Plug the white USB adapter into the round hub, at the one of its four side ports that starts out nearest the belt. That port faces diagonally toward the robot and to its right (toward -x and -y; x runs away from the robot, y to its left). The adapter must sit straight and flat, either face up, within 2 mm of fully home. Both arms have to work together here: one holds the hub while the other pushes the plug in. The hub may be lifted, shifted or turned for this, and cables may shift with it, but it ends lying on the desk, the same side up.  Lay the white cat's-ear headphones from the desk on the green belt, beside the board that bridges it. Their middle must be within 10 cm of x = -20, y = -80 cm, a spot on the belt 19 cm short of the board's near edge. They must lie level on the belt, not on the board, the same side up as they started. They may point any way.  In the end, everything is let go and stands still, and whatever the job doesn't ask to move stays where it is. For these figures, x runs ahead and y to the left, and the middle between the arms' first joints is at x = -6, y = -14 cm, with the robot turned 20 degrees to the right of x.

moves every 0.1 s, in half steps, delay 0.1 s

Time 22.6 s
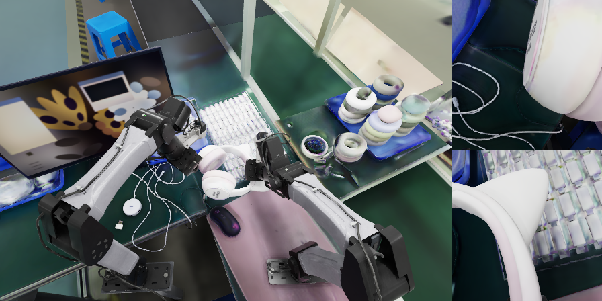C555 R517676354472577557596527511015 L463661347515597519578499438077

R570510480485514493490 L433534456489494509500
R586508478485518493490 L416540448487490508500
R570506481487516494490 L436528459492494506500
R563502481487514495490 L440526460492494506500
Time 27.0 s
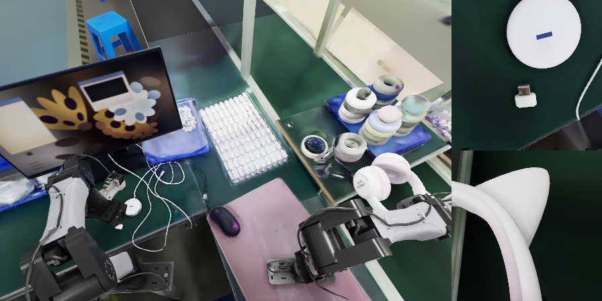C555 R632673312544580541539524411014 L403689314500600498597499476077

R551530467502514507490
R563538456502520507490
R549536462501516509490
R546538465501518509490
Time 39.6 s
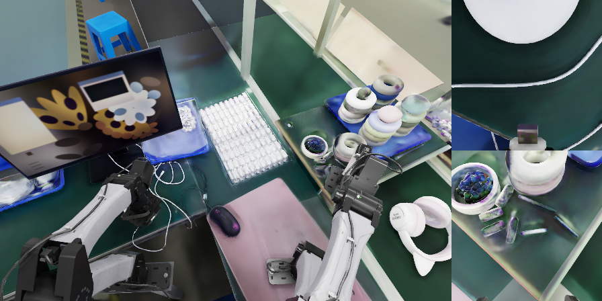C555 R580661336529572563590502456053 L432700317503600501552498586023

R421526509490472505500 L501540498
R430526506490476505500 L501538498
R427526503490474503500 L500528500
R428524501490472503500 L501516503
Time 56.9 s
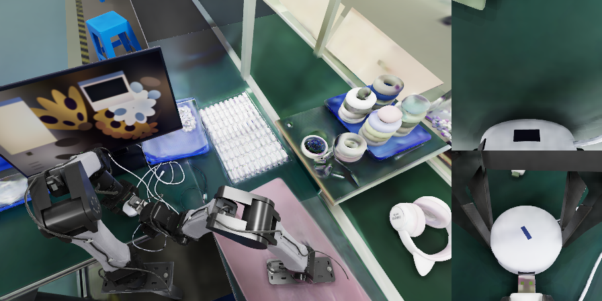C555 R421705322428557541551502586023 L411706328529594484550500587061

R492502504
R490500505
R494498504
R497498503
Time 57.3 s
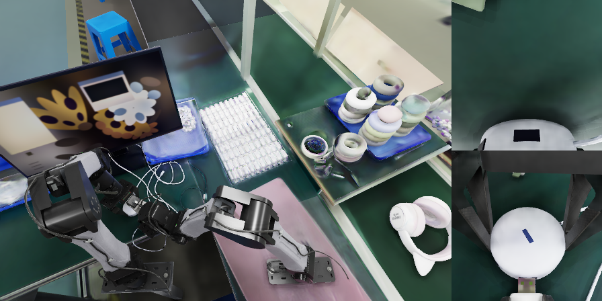C555 R420706322429557540550502586023 L410706329529594484550500587061

hold
hold
R494498504 L506502496498500499490
R491498508 L511500493497500497490
R487498508 L516500491496500494490
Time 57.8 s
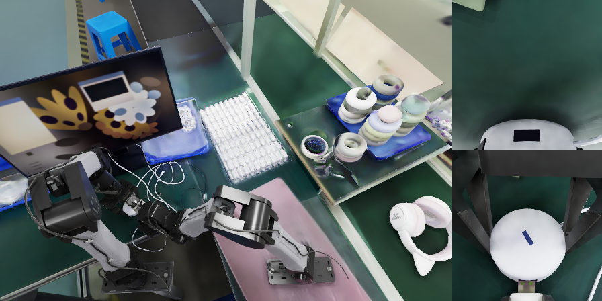C555 R419706322429557541551502586023 L410706329529594484550500587061

R486496510 L522500486494500494490
R485496508 L525500481492500491490
R483496507 L529498476491500490490
R483496507 L529498476491500490490
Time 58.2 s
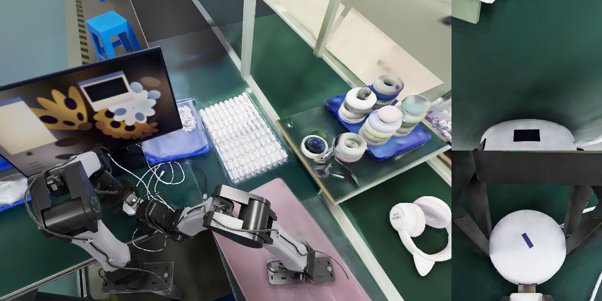C555 R419706323430558541551501586023 L410706329528595485550499587061

R485496506 L529500476491500490490
R489494502 L530500474489500488490
R491496501 L532500475489500488490
R492496499 L527500475491500489490
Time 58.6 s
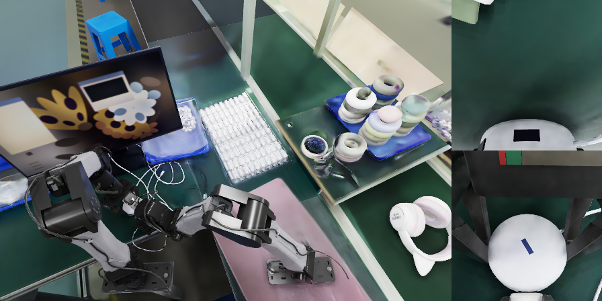C555 R417706324430558541551501586023 L410706330528595485550499587061

R492496499 L527500475491500489490
R494496498 L522500480492500491490
R497496497 L517500482492500493490
R497496495 L511500485494500494490
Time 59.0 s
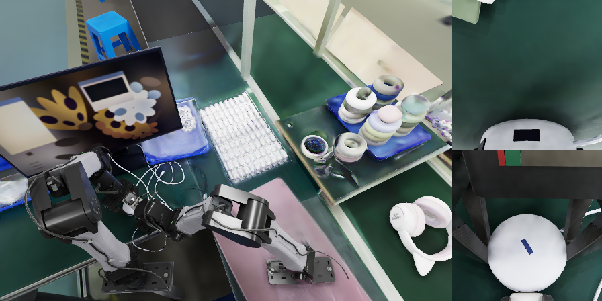C555 R418706324430558541551501586023 L410706330528595486549499587061

R500498494 L506500487495500496490
R502498494 L501500492
R502498494 L501500492
R502498494 L501500492
R502498494 L501500492
R502498494 L501500492
R502498494 L501500492
R502498494 L501500492
R501498496 L501500492
L502500494
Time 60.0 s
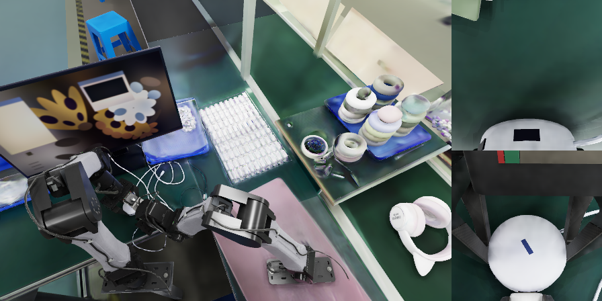C555 R418706324429557541551502586023 L410706329528595485549499587061

L502500494
L502500494
L502500494
L502500494
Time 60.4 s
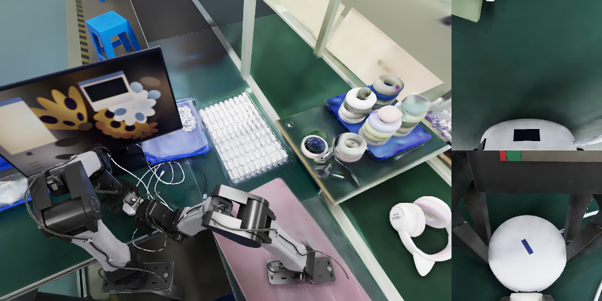C555 R418706324429557541551502586023 L410706329528595485549499587061

L502500494
L502500494
L501500496
L501500496
L501498496
R503500499500500500520 L501498496497502501522
R503500499500500500520 L501500496497502501522
R502498501500500500517 L501500496499500502519
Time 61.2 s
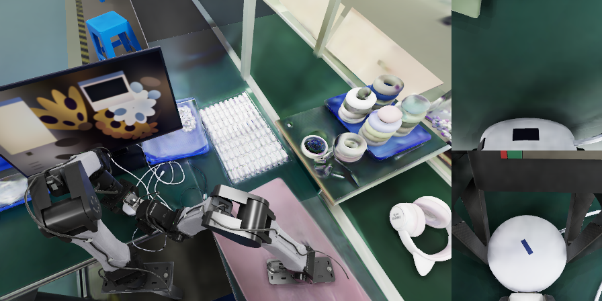C555 R418706324429557541551502586024 L410706329529594484550499587062

R497492501 L483508520509498510500
R497492501 L478512528513498513500
R496492501 L479512531514500513500
R511482493 L476488532514500513500
R524474485 L475464531513500513500
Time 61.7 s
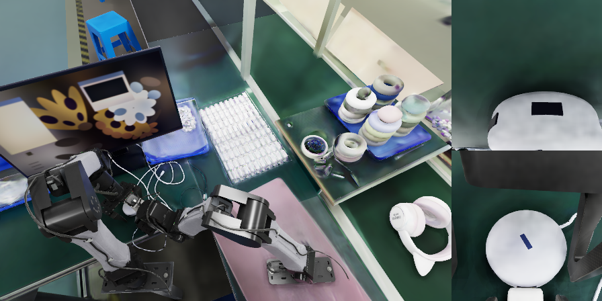C555 R418707324429558540550501586041 L413704325534591478550502587081

R543450474 L469434536513500511500
R550424471 L466410533511500510500
R555406464 L464390524509500510500
R561404457 L461380514506500508500
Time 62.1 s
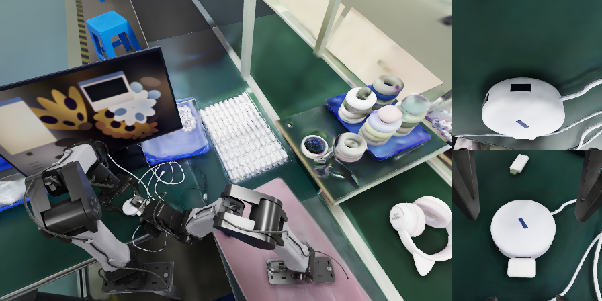C555 R425700320428557540549501587041 L410696330532593482550500587081

R546444469 L470412502502500507500
R530484485498506493500 L481446494
R520518498497508490500 L491476484
R519530500496508488500 L491484490500502506500
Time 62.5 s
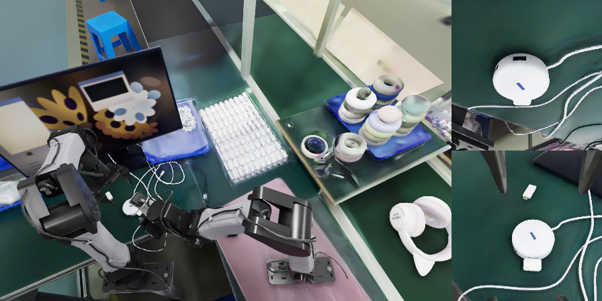C555 R429687316424552539547503588041 L407685333532593483549499587081

R517526499497508490500 L485488499506502508500
R515524501497508490500 L484488503508502509500
R513518500498506493500 L485488506508502509500
R508514501497504495500 L487490506506500506500
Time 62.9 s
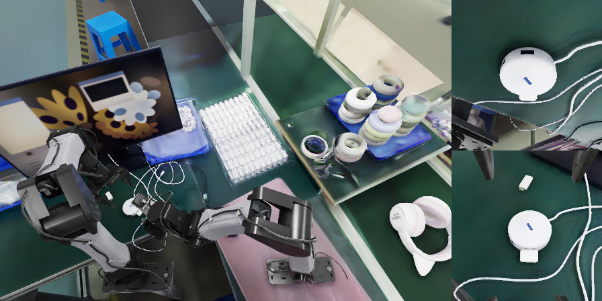C555 R431689316427555540549502587041 L407684331532593481550501587081

R504508501 L491494508505500504500
R502504501 L494498504
L499500504
L499500504
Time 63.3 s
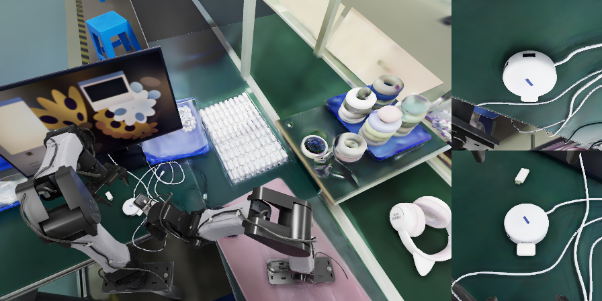C555 R432690316429557540551502586041 L406683331530594483550500587081

L499500504
L499502504
L501500504
hold
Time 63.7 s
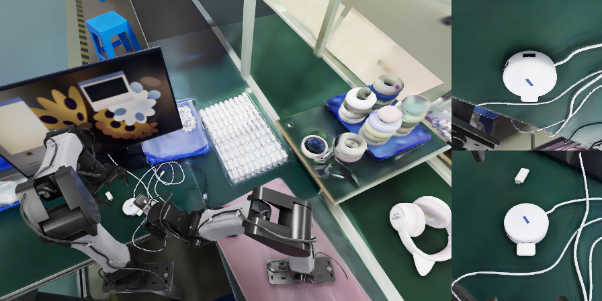C555 R432690316429557540551502586041 L406683331530594483550500587081

hold
hold
hold
hold
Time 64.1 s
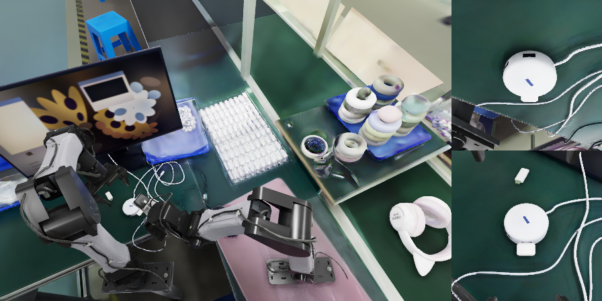C555 R432690316429557540551502586041 L406683331530594483550500587081

hold
hold
hold
hold
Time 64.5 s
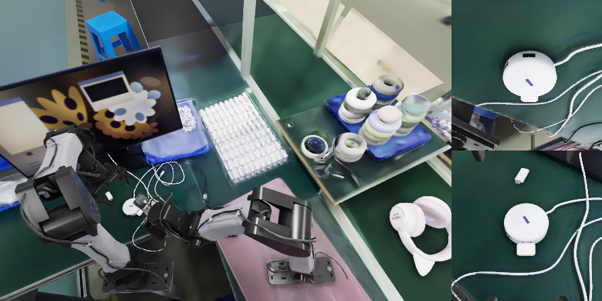C555 R432690316429557540551502586041 L406683331530594483550500587081

done
